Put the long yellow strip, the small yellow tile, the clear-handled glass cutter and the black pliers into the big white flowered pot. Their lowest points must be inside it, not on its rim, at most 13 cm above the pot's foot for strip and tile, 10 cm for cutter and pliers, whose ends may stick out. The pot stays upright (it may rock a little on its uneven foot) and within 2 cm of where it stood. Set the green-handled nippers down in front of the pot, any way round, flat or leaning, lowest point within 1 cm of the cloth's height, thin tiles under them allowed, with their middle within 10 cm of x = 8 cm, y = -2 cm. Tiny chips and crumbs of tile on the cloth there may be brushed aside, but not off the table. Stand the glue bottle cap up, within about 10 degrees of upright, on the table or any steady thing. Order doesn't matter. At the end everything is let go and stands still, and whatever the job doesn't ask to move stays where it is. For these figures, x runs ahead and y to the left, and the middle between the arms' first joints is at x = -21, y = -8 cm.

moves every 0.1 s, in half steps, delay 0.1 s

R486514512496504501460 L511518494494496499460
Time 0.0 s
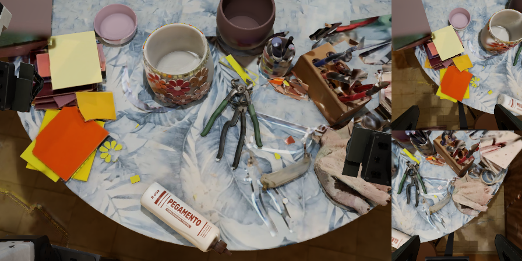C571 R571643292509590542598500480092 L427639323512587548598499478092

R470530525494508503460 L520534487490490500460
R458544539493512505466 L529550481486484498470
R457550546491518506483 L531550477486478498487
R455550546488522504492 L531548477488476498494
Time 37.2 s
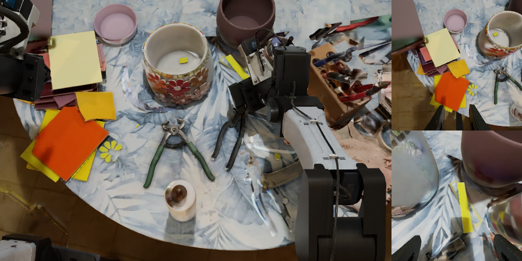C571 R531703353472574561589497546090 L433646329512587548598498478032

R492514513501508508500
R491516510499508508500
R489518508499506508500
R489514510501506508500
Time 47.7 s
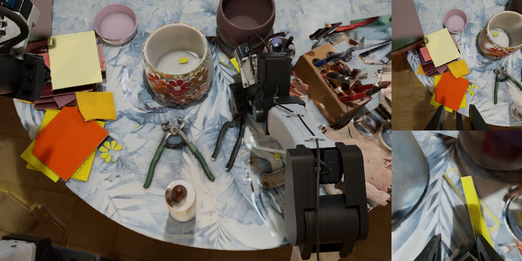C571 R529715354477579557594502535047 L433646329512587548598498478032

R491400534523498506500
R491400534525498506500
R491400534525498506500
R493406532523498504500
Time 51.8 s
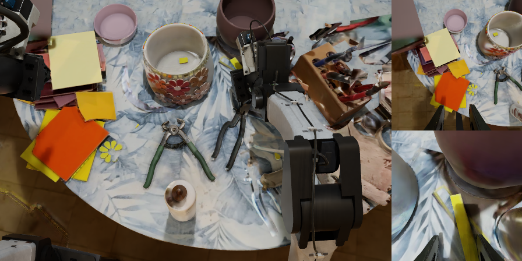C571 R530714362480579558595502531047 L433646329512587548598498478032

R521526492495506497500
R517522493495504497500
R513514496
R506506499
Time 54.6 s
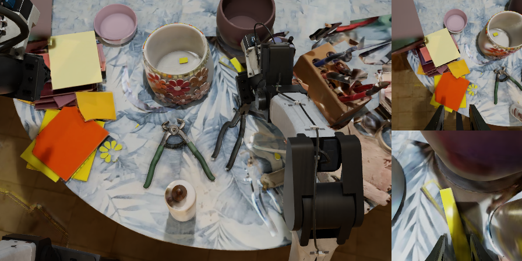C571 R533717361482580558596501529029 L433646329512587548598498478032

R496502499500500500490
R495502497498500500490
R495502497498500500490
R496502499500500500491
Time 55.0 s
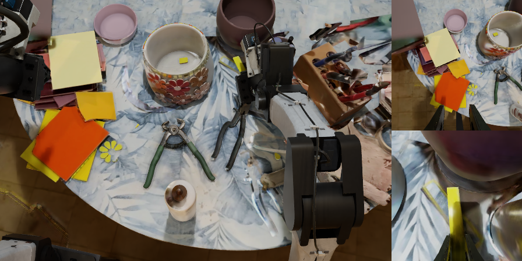C571 R533717361482580558596501529018 L433646329512587548598498478032

R498500500500500500495
R498502498498500500495
R498502498500500500495
R496500501500500500505
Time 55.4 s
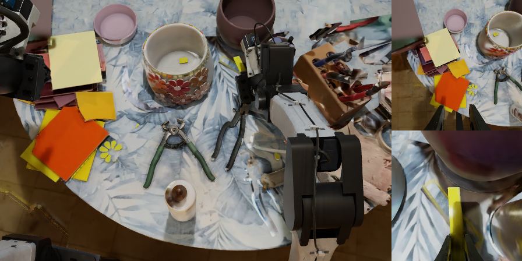C571 R533717361482580558596501529018 L433646329512587548598498478032

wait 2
R498490498
R497478496
R496462490
R496448487
R492428477
R489410471508500501500
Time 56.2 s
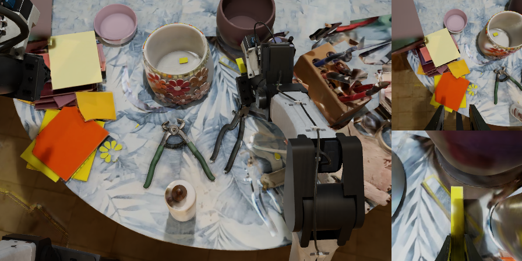C571 R533717359483582554596501528017 L433646329512587548598498478032

R485380470514494498500
R478354477519488495500
R473360498524488498500
R472366513531476491500
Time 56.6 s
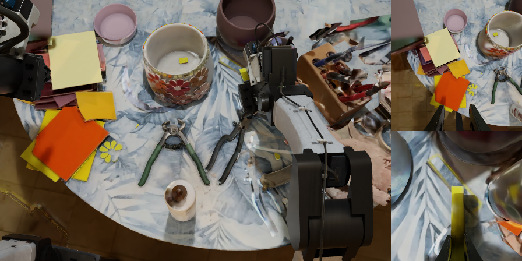C571 R534711350486586548596500528017 L433646329512587548598498478032

R477378518530466483500
R479376520530458475500
R477358532536452474500
R478358540537462482500
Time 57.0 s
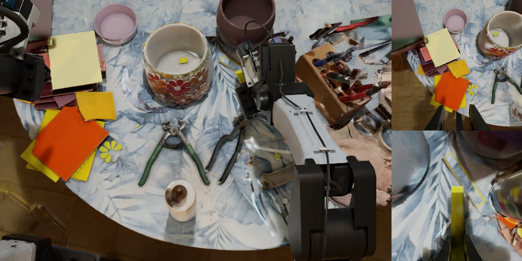C571 R533707348486588545591493541017 L433646329512587548598498478032

R478356540539462481500
R477358534537458478500
R475354531536454474500
R477362532537464482500
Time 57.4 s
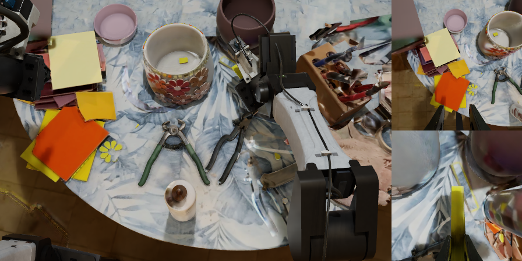C571 R532701349488588546581482556017 L433646329512587548598498478032

R477360532539462481500
R474362529537460478500
R470356529536454474500
R465354532538450473500
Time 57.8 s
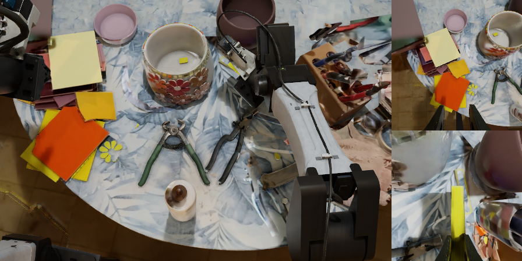C571 R531695351490588547567472568017 L433646329512587548598498478032

R465358532538448473500
R462368529536450472500
R458376527534450472500
R454384528534450470500
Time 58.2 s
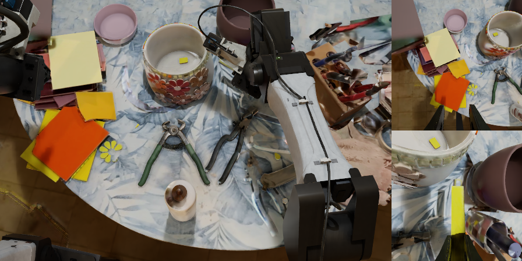C571 R528687353490586549545460579017 L433646329512587548598498478032

R454392528532450470500
R452406528527450469500
R450418529525450469500
R446426527523450470500
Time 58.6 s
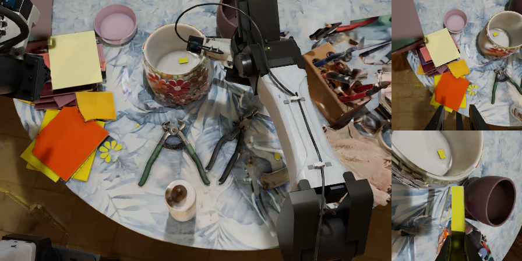C571 R522679356491585553519449584017 L433646329512587548598498478032

R443426526523450470500
R434428527524448472500
R421432525522446474500
R421436523520448474500
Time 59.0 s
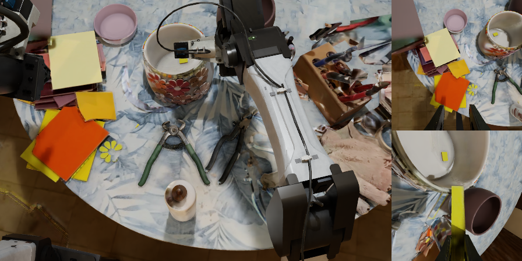C571 R516676359494584553491446584017 L433646329512587548598498478032

R433430525522450474500
R440426528524452472500
R439428526524452472500
R438440527522452472500
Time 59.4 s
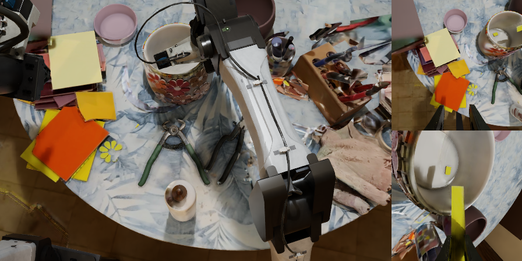C571 R507675362493585553463449578017 L433646329512587548598498478032

R435452525519452470500
R443480522516460473500
R450502518512466476500
R468490513512478486500
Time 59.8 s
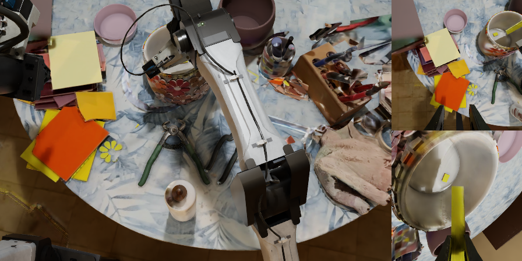C571 R499679365496586552440456567017 L433646329512587548598498478032

R476486514511484492500
R480478513512490496500
R478480514512492498500
R476472514512492502500
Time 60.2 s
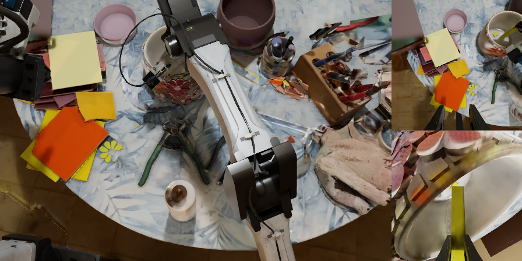C571 R497687365500588548433464565017 L433646329512587548598498478032

R476470514512492502500
R478468512512494502500
R476470512512494502500
R476468512513494504500
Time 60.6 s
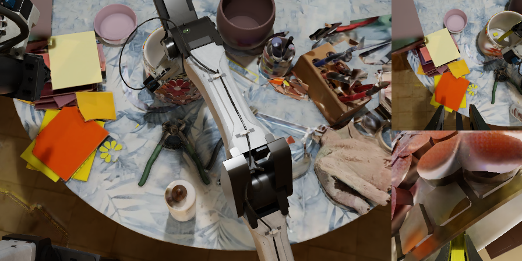C571 R497691365502588547432468565017 L433646329512587548598498478032

R476468512511494504500
R478470512511494504500
R478474512511494504500
R477468510511492504500
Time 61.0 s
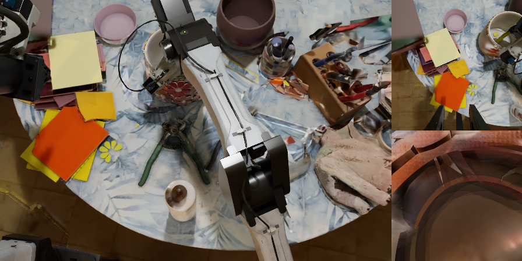C571 R497694366503589546431469565017 L433646329512587548598498478032

R479464510511494504500
R479466510511494504500
R481464509511494504500
R481464509511494504500
R481464509511494504500
R481462509511494504500
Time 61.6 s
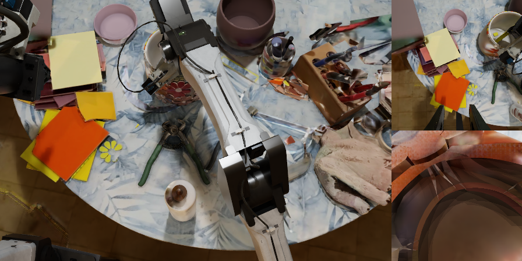C571 R496694366503589546431469565017 L433646329512587548598498478032

R483464509511496504500
R487466508509496505500
R491468506507498505500
R495472505507498503500
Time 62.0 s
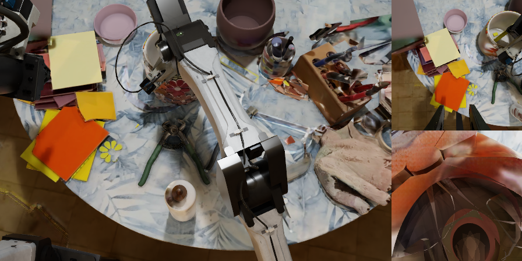C571 R494693366502588548429467563017 L433646329512587548598498478032

R498478502
R498482500
R498482498
R500484498
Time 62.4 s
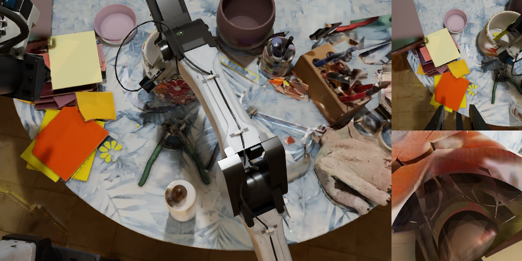C571 R494692367501587549429466562017 L433646329512587548598498478032

R500484498
R500484498
R502490498
hold
R502506498
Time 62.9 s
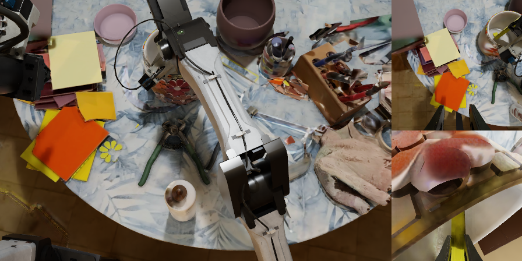C571 R494689367500586551430464561017 L433646329512587548598498478032

R502508498
R502508498
R502508498
R502508498
R500506498
R500506498
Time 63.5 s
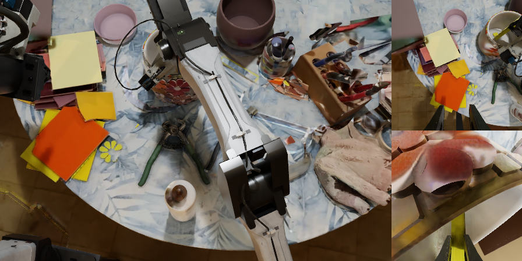C571 R494690367501586551429464561017 L433646329512587548598498478032

R500506498
R500504500
hold
hold
R500498502500500502514
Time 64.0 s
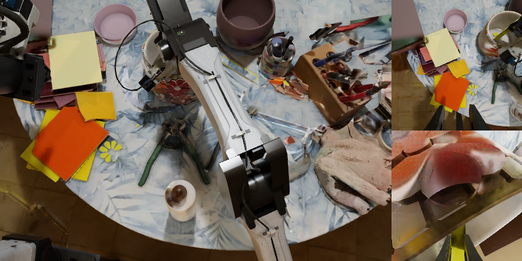C571 R494690367501586550429465561017 L433646329512587548598498478032

R500498502500500502514
R500498502500502500508
hold
R502476502503502504500
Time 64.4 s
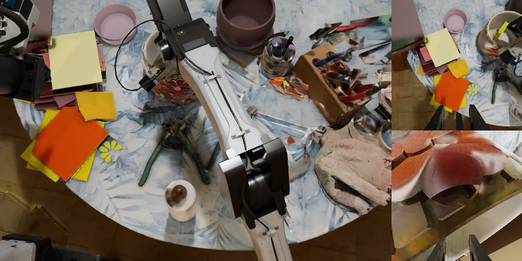C571 R494690367501587550429465562030 L433646329512587548598498478032

R502460502507502507500
R516442477501508506500
R531422454496512503500
R542428436490518500500
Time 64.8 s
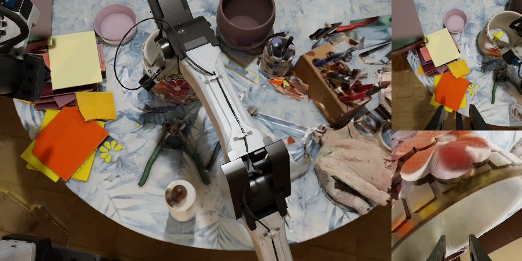C571 R495686364501587549430466562030 L433646329512587548598498478032

R548446433489520498500
R550472433487522496500
R557502430483522495500
R562516431483522495500
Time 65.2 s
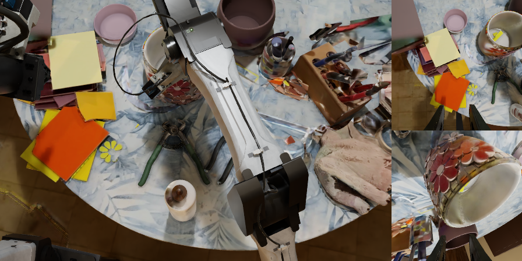C571 R501677353505590543434471569030 L433646329512587548598498478032

R563520431483522497500
R568520432488522498500
R570520436490524500500
R568522436488522500500
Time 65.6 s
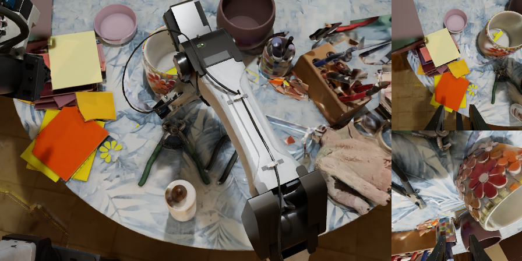C571 R508681341510594533438480576030 L433646329512587548598498478032

R567526438488522500500
R565530439488520502500
R564532437488520502500
R564532435488518502500
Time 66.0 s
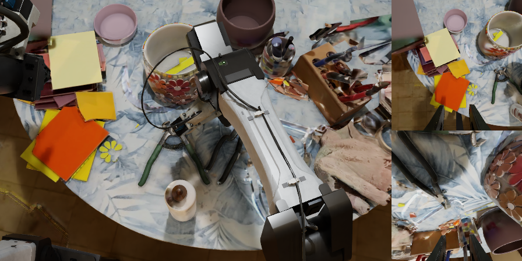C571 R519684330514595526445486582030 L433646329512587548598498478032

R560534433488518504500
R558536434487518504500
R558538434487518504500
R558538434487518504500
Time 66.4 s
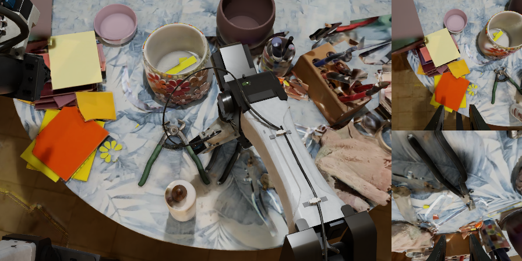C571 R528689320516597519451491587030 L433646329512587548598498478032

R558538432487518504500
R556538432487518504500
R552540435487516504500
R549540439488514504500
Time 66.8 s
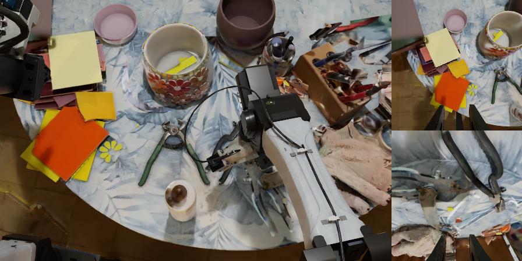C571 R538694309517598512459496591030 L433646329512587548598498478032

R535532454490510504500
R526534461490508504500
R519536470492506503500
R519540470492504503500
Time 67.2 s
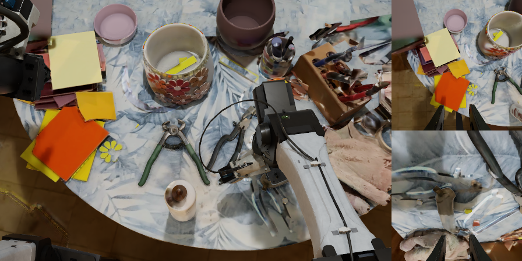C571 R543698303516598507464499593030 L433646329512587548598498478032

R518534473492504503500
R516528473494502503500
R513524478494502503500
R513524478494502503500
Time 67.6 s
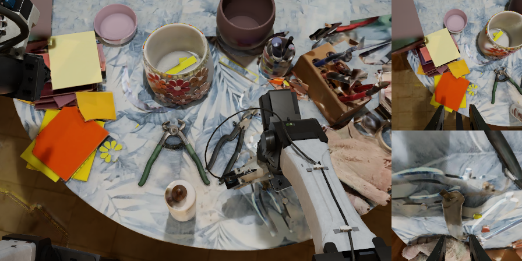C571 R545703300516599505466500594030 L433646329512587548598498478032

R511524480494502503500
R511524478494502503500
R511520480494502503500
R509516482494502503500
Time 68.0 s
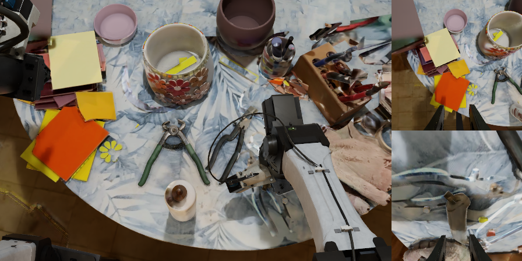C571 R546705298516599504466501594030 L433646329512587548598498478032

R506512487
R504510487
R504510487
R504510489
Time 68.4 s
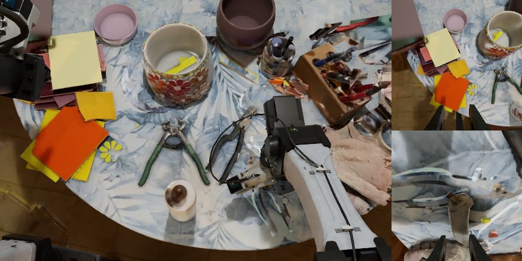C571 R547705298515599504466502594030 L433646329512587548598498478032

R503508491
R501506494
R501504496
hold
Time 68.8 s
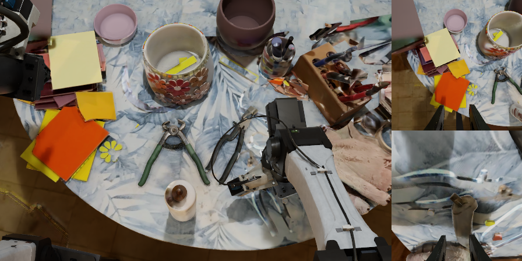C571 R547706297514599502467503594030 L433646329512587548598498478032

hold
hold
hold
R497512507502496498527
R494522511502494498527
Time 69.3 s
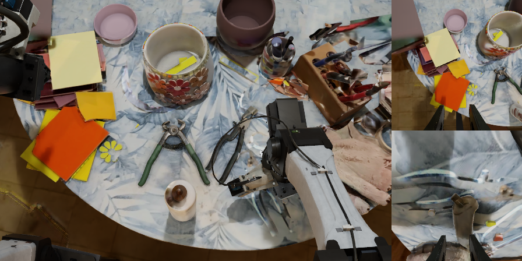C571 R547707297514599503467502594037 L433646329512587548598498478032

R495520505498494498512
R498528498494496499500
R499534494493496497500
R499538492491496497500
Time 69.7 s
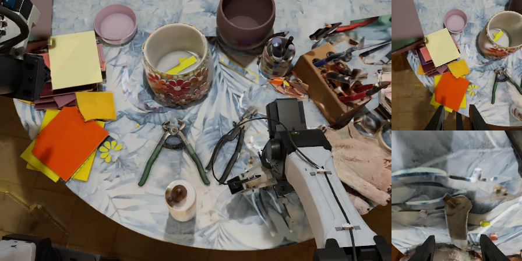C571 R547708299514599506466499594056 L433646329512587548598498478032

R498536490491498497500
R499534494491498497500
R499532492491498497500
R499532492493498497500
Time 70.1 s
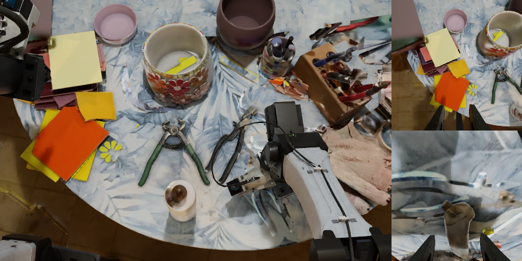C571 R547712299514599506465499594056 L433646329512587548598498478032

R499528492494498499500
R499522492491498497500
R499518492491498497500
R499516494494498499500
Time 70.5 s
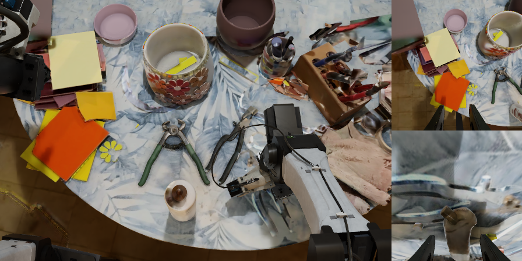C571 R547714299514599506465499594056 L433646329512587548598498478032

R499514494494498499500
R497514494494498499500
R499512494
R498506498
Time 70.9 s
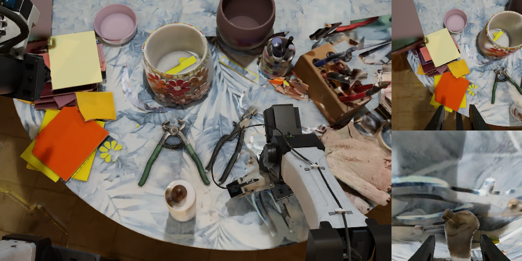C571 R547715298514599504465501593056 L433646329512587548598498478032

hold
hold
hold
hold
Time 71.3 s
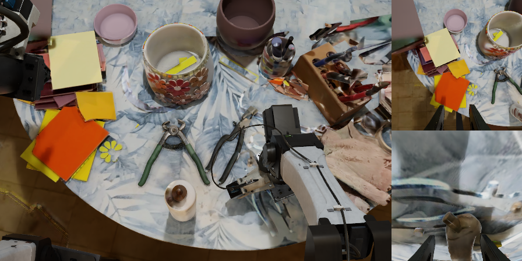C571 R547716298514599503464502593056 L433646329512587548598498478032

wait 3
R500500502500500498460
R500500502500500498460
R500498502502502500465
R501498504502502500466
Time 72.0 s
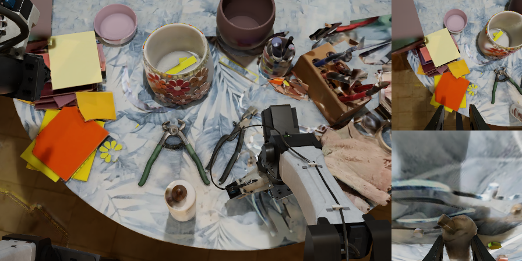C571 R547716298515599503464502593035 L433646329512587548598498478032

R500498502500502500466
hold
hold
R501498504
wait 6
R500484502
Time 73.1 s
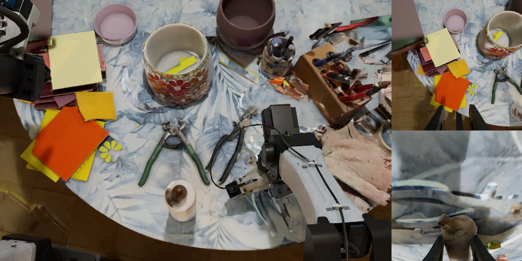C571 R547716298515599503464502593035 L433646329512587548598498478032

R500470502
R500450502
R501432504
R484416525512510508490
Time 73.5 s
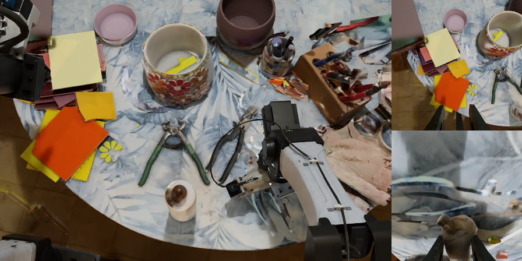C571 R547712297515599499464506593035 L433646329512587548598498478032

R469408546517520517490
R451418557518530525490
R440432557517536532490
R436444551512538537490
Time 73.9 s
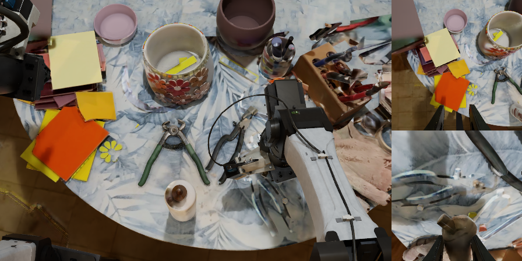C571 R543699304509599504474498596035 L433646329512587548598498478032

R435454547508540537490
R435460545507542539490
R433458546507542539490
R434458543505542540490
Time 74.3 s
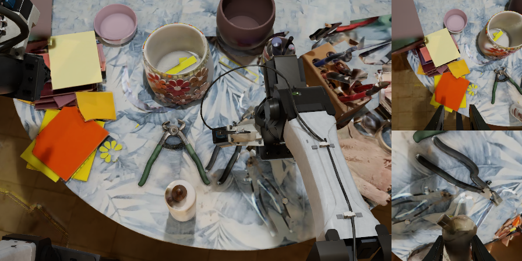C571 R535691314495599512495488599035 L433646329512587548598498478032

R434456541505542540490
R436458541505542542490
R438456541505540542490
R438454545507540541490
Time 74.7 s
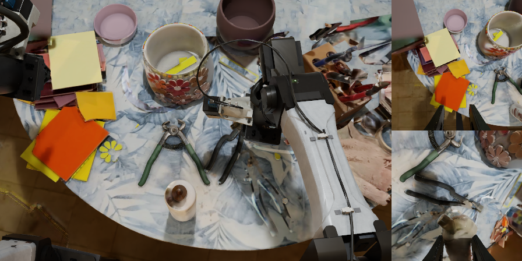C571 R528685321481596519518485597035 L433646329512587548598498478032

R437454545505540542490
R436454543505540542490
R438454545505540542490
R438452543503542542490
